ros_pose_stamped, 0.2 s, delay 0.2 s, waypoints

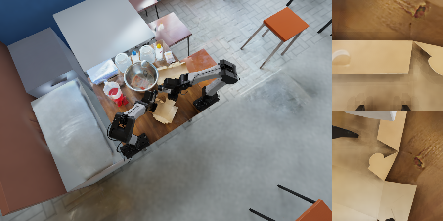R 140 -70 73, 11 35 -93, 68 -71 -19, 0. L 181 52 19, 20 -36 -91, -87 -50 1, 36. Camera -205 188 1128, 25 -17 -95, -55 -84 0
right_pose: {position: {x: 0.1404, y: -0.0701, z: 0.0727}, orientation: {x: -0.917, y: -0.355, z: -0.114, w: 0.145}}
right_gripper: {position: 0.0000}
left_pose: {position: {x: 0.1808, y: 0.0519, z: 0.0188}, orientation: {x: 0.846, y: -0.490, z: 0.180, w: 0.107}}
left_gripper: {position: 0.0360}

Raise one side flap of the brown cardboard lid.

right_pose: {position: {x: 0.1407, y: -0.0705, z: 0.0721}, orientation: {x: -0.917, y: -0.354, z: -0.117, w: 0.143}}
left_pose: {position: {x: 0.1753, y: 0.0602, z: 0.0130}, orientation: {x: 0.849, y: -0.488, z: 0.173, w: 0.104}}
left_gripper: {position: 0.0355}
